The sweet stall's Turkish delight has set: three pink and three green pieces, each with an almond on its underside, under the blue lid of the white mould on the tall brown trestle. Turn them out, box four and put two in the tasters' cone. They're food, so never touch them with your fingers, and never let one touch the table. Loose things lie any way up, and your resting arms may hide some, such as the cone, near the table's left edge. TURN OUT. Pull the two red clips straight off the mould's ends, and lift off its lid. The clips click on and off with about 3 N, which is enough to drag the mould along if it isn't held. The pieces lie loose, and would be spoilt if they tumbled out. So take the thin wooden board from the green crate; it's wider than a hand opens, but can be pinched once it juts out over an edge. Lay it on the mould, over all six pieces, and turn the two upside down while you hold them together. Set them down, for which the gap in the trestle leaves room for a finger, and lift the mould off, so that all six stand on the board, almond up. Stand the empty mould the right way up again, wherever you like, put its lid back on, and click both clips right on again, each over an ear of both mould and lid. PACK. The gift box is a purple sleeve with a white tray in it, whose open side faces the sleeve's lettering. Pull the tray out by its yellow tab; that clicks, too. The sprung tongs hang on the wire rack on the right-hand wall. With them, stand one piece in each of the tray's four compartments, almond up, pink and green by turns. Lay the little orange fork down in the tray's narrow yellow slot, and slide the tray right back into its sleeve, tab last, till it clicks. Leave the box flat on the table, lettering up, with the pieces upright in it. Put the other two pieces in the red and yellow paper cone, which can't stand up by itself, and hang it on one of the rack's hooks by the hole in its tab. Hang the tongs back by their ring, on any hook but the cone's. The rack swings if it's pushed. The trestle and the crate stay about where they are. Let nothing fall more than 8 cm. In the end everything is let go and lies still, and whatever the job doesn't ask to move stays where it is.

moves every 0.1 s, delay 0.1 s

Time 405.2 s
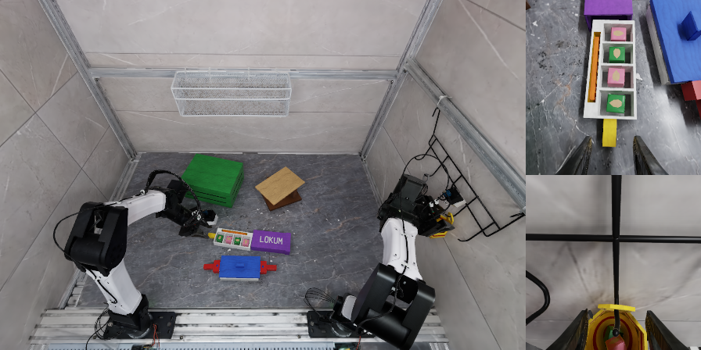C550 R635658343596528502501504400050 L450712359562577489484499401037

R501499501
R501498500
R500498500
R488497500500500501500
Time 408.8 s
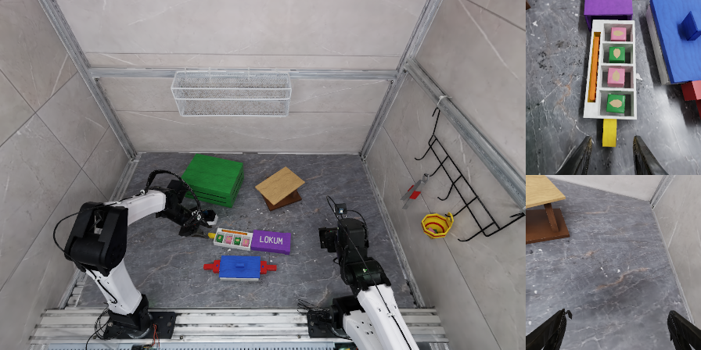C550 R562684352513559580598479499091 L450712359562577489484499401037

R457516502494467501500
R457514502495467502500
R457512502496466502500
R456512501496466502500
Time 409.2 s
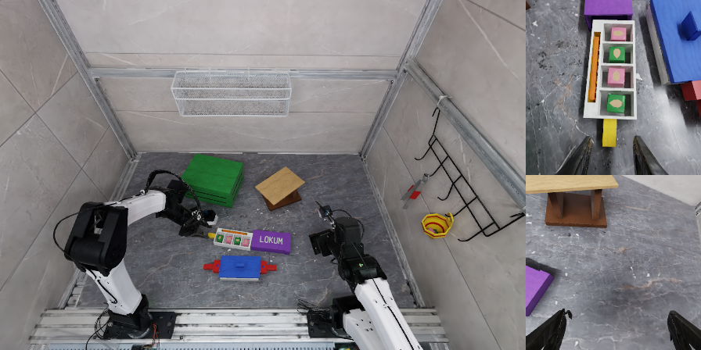C550 R552690353492566575594481527091 L450712359562577489484499401037

R456512500496466502500
R456511500496466503500
R456509500496466503500
R456506500497466504500
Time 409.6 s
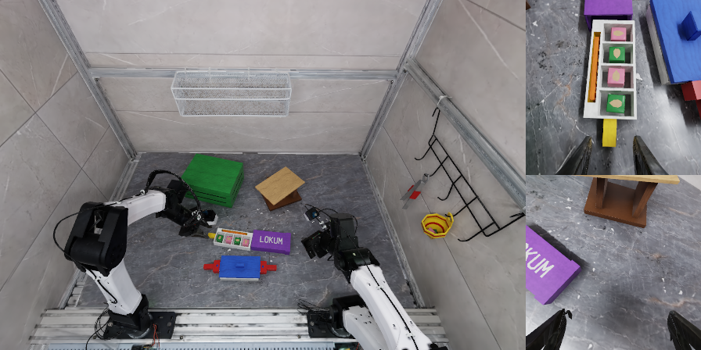C550 R542697353474573563584485552091 L450712359562577489484499401037

R455501501499466505500
R455497502500466505500
R454497502500466506500
R455499501499466506500
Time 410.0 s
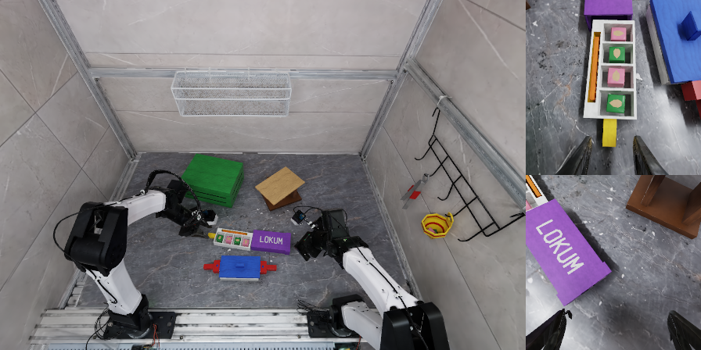C550 R532704354459578546567492574091 L450712359562577489484499401037

R456501499498466506500
R466496497500474506500
R468496496499475506500
R471496494499477507500
